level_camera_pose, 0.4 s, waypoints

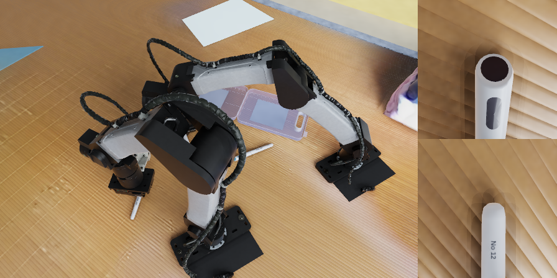R -78 706 513, -6 99 13, 94 1 33, 15. L -188 707 314, 3 100 -1, 99 -3 -13, 15. Camera 720, 0 82 57, 100 0 0
R480677378494599513594501533015 L453677329503600499599497487015

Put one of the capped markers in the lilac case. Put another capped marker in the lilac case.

R481676378495599513594500533002 L453676329502600499599498487003
